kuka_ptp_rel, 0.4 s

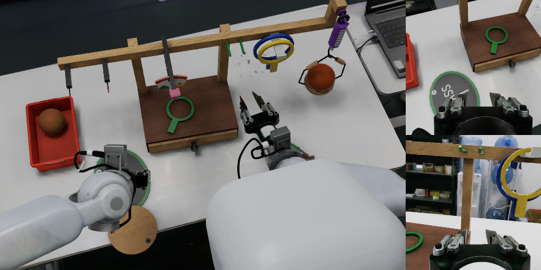R joints -22 35 -48 105 63 8 48, 591 -215 155, 96 4 -29, 6 -100 5, 35. L joints -33 -35 86 -125 -124 18 -49, 450 113 178, 48 -20 -86, -35 -94 3, 42. Camera -31 79 1314, 42 -12 -90, -27 -96 0

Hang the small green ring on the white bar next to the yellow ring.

R: PTP_REL {A1 2.07, A2 2.65, A3 3.27, A4 0.58, A5 6.50, A6 -11.32, A7 -1.62}
R: GRIP(30.2)
L: PTP_REL {A1 -3.43, A2 2.94, A3 -0.65, A4 -1.35, A5 7.33, A6 5.41, A7 7.88}
L: GRIP(30.2)
